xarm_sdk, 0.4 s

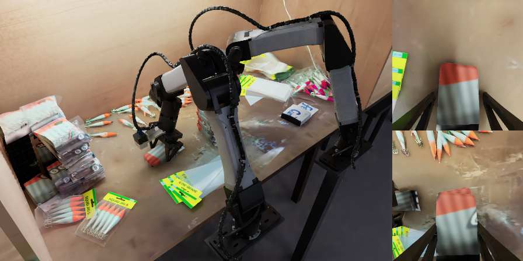R 349 46 126, 33 0 -94, 0 -100 0, 62. L 373 251 18, -3 34 -94, 100 9 0, 82. Camera -257 588 705, 61 -47 -65, -61 -79 -1
right.set_servo_cartesian([348.8, 45.7, 125.9, -179.8, -19.3, 0.0])
right.set_gripper_position(561)
left.set_servo_cartesian([373.5, 251.1, 18.1, -179.9, -19.7, 94.9])
left.set_gripper_position(749)

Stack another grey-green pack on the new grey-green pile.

right.set_servo_cartesian([349.0, 45.8, 125.8, -179.8, -19.3, 0.0])
right.set_gripper_position(808)
left.set_servo_cartesian([373.9, 251.0, 18.3, -180.0, -19.7, 94.6])
left.set_gripper_position(757)
